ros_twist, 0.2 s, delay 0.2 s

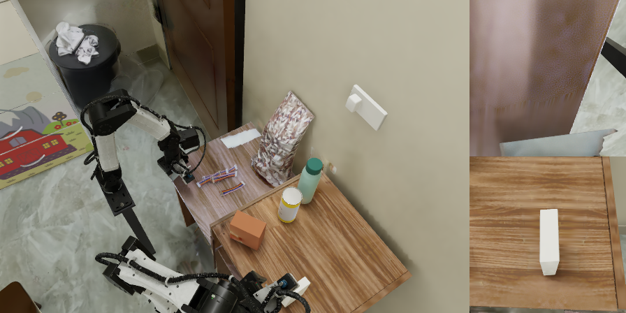R 220 -416 401, 71 3 -70, 4 -100 0, 93. L 228 225 42, -6 1 -100, -98 -20 6, 49. Camera 46 -520 1285, 28 46 -84, 85 -52 0

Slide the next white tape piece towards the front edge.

right_twist: {linear: {x: 0.000, y: 0.000, z: 0.000}, angular: {x: 0.00, y: 0.00, z: 0.00}}
right_gripper: {position: 0.094}
left_twist: {linear: {x: -0.010, y: 0.001, z: -0.031}, angular: {x: 0.00, y: 0.00, z: -0.02}}
left_gripper: {position: 0.042}
